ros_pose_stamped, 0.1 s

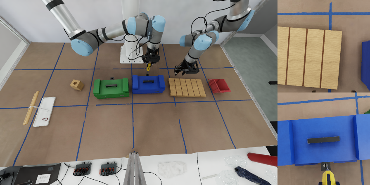R 352 140 232, 1 1 -100, -9 -100 -1, 25. L 411 398 183, -1 1 -100, 0 -100 -1, 58. Camera 856 -3 807, -42 7 -91, 6 100 5
right_pose: {position: {x: 0.3522, y: 0.1398, z: 0.2319}, orientation: {x: -0.999, y: 0.045, z: -0.003, w: 0.005}}
right_gripper: {position: 0.0247}
left_pose: {position: {x: 0.4114, y: 0.3985, z: 0.1830}, orientation: {x: -1.000, y: 0.000, z: 0.003, w: 0.003}}
left_gripper: {position: 0.0583}

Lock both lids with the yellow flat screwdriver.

right_pose: {position: {x: 0.3510, y: 0.1483, z: 0.2234}, orientation: {x: -1.000, y: 0.027, z: -0.003, w: 0.006}}
right_gripper: {position: 0.0004}
left_pose: {position: {x: 0.4114, y: 0.3986, z: 0.1828}, orientation: {x: -1.000, y: 0.000, z: 0.003, w: 0.003}}
